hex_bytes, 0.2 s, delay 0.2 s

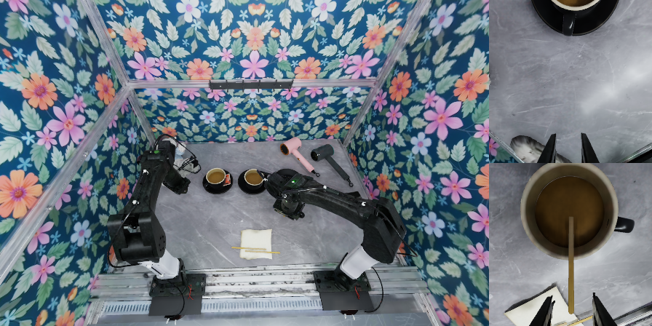R 175 767 363, 7 99 12, 86 0 -52, 37. L -251 703 437, 12 98 16, 81 0 -59, 21. Camera 876, 0 77 64, 100 0 0

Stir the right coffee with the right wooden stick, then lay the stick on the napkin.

7FC8038288008008009F9800800800800800800C5B
